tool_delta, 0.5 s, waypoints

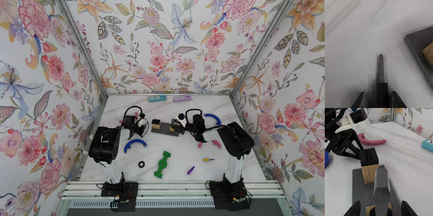R 81 798 511, -87 26 41, 42 -1 91, 47. L -143 876 534, 37 70 61, 86 -1 -51, 30. Camera 892, 0 77 63, 100 0 0

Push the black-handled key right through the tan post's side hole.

R500500499500500501501 L497503501500499500499
